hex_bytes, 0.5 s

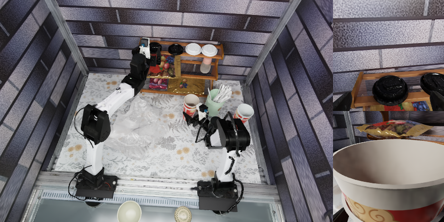R 162 878 555, -60 4 80, 80 2 60, 94. L -72 621 759, 17 -6 98, 98 0 -17, 94. Camera 1002, 2 85 53, 100 -2 0

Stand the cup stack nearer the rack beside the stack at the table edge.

7FF803804800800800000800800800800800800000
